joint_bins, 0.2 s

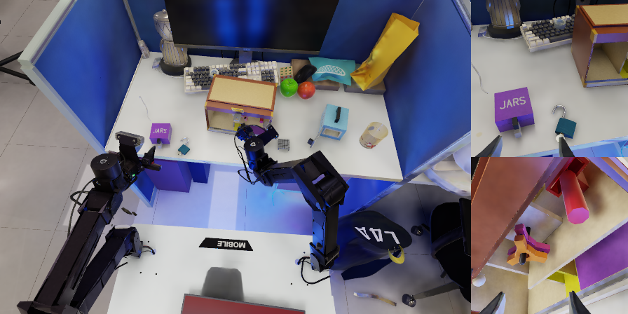R joints 39 113 51 47 26 65, 449 -50 100, 95 18 -26, -12 -56 -82, 42. L joints -2 37 26 -9 10 4, 288 274 199, 92 -20 -34, -21 -98 1, 41. Camera -118 -21 908, 48 1 -88, 6 -100 2

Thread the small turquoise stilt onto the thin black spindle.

122 113 129 89 108 81 127 128 128 128 128 128 128 121
